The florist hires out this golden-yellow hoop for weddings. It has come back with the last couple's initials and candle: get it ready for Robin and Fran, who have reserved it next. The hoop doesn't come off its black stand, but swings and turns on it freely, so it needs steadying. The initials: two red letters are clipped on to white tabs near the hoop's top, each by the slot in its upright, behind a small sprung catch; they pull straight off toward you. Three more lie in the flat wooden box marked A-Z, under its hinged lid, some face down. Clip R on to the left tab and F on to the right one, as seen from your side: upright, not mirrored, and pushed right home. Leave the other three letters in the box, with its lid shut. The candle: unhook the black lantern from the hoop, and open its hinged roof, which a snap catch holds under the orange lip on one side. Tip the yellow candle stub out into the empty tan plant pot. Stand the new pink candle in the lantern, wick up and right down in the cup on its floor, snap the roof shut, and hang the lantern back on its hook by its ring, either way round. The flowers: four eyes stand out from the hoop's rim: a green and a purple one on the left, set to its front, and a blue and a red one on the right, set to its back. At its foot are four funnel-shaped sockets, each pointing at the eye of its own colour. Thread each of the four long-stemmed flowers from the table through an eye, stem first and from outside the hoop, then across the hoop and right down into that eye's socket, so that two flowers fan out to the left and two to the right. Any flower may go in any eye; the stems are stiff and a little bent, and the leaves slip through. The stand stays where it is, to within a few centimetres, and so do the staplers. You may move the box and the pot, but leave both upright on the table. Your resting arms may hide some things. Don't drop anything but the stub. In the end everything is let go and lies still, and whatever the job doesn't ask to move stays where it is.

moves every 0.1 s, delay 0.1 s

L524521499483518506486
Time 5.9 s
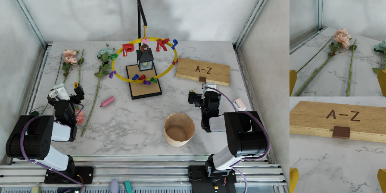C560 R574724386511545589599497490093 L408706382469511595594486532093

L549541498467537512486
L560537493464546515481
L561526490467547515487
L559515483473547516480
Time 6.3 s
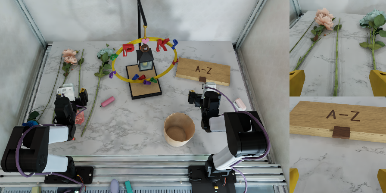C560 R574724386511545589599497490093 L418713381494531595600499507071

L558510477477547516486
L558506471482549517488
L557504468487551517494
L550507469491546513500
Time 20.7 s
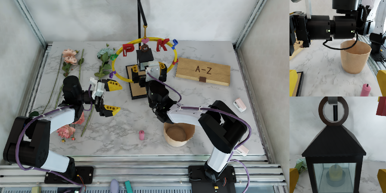C560 R503678395482497598598501518093 L477684354600500497497498400092

R493507518
R494508512
R495509505
R495509501
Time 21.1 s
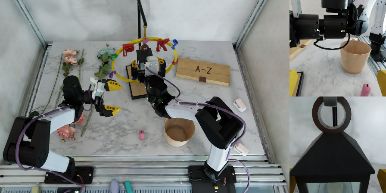C560 R502678400482497598598501518093 L477684354600500497497498400092

R495508500
R496508500
R496508500
R496507500
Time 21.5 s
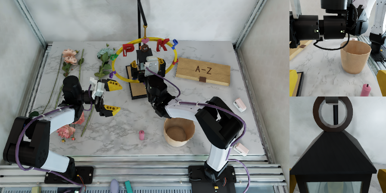C560 R502678400482498598598500518093 L477684354600500498498498400092

R497506500
R498503500
hold
hold
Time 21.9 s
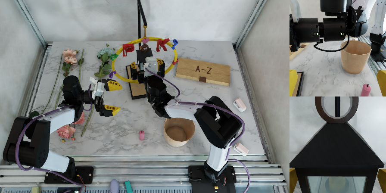C560 R501680400481500598598499519093 L477684354600500498498498400092

hold
R499499500500500501460
R499499500501500501460
R500499500500500501460
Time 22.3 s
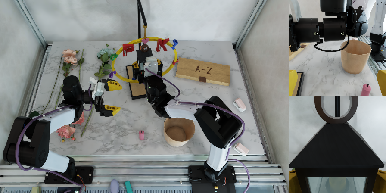C560 R501680400481500598598500519068 L477684354600500498498498400092

R500499499500500501460
R500499499501500500460
R501499500501501500460
R501497500
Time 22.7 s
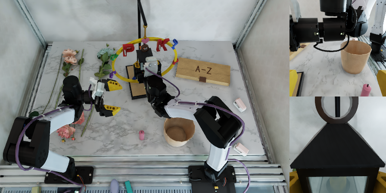C560 R501680401481500598598501519062 L477684354600500498498498400092

R501494500
R501491500
R501488500
R501489500
R502489500
R502489499
R502489499
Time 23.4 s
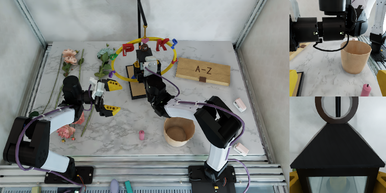C560 R501680401481501598598500519062 L477684354600500498498498400092

R502489499
R502489499
R502489499
R502489499
R503490499
R503490499
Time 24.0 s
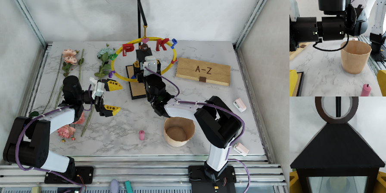C560 R501680401481501598598500519062 L477684354600500498498498400092

R503490499
R502490499
R502492499
R502495499
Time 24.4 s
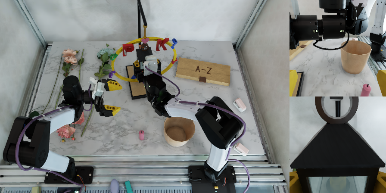C560 R501678401481500598598500519062 L477684354600500498498498400092

R501497500
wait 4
R500498498
R501498496
R501498493
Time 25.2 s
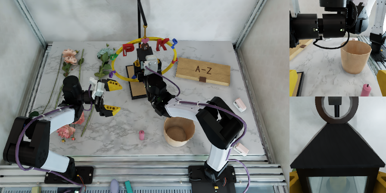C560 R501678401481500598598500519062 L477684354600500498498498400092

R501499491
R501502490
R501506489
R501506486
